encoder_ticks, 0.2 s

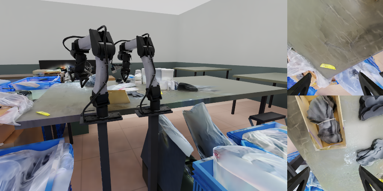R joints 15 108 101 -82 -4 -57, 343 -56 171, 2 8 -100, 95 -30 0, 90. L joints 24 73 65 -63 -4 74, 246 284 180, 28 21 -94, -70 -62 -35, 86. Camera -816 211 344, 91 -33 -25, -34 -94 0
2221,3272,3202,1117,2007,1395,90,2321,2877,2789,1334,1998,2890,86

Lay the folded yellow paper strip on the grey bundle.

2150,3243,3197,1099,2003,1357,91,2363,2917,2809,1338,2007,2828,78
